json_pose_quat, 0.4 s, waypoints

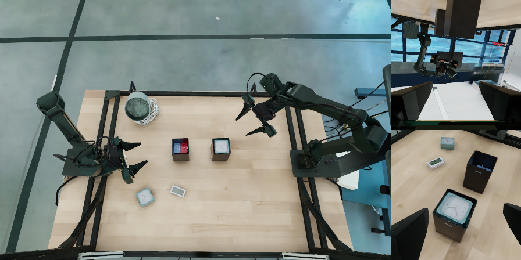R 89 -154 225, -37 74 -56, 86 50 10, 69. L -10 243 181, 40 -92 -6, 91 40 -14, 80. Camera -302 38 1056, 41 -1 -91, 0 -100 1
{"right": {"position": [0.089, -0.154, 0.225], "rotation": [0.383, -0.419, -0.777, -0.272], "gripper": 0.069}, "left": {"position": [-0.010, 0.243, 0.181], "rotation": [0.547, 0.356, 0.634, -0.415], "gripper": 0.080}}

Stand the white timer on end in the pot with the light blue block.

{"right": {"position": [0.084, -0.186, 0.248], "rotation": [0.475, -0.448, -0.689, -0.315]}}
